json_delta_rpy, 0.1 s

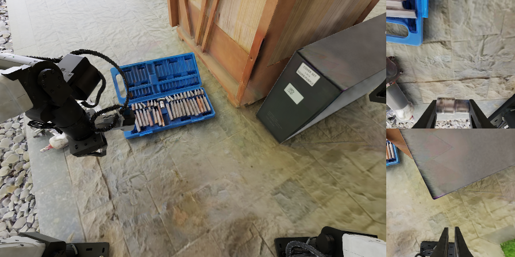R 254 -338 310, 41 1 -91, 8 -100 2, 8. L 251 239 120, -1 -1 -100, -91 -42 2, 39. Camera 45 4 561, 50 -2 -86, -2 -100 1

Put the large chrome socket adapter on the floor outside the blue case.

{"right": {"position": {"x": -1.6, "y": 13.0, "z": -1.1}, "rotation": {"roll": -0.3, "pitch": 0.6, "yaw": 0.0}, "grip": 0.08}, "left": {"position": {"x": -8.5, "y": 9.9, "z": -0.3}, "rotation": {"roll": -0.2, "pitch": 0.1, "yaw": 0.5}, "grip": 0.30}}
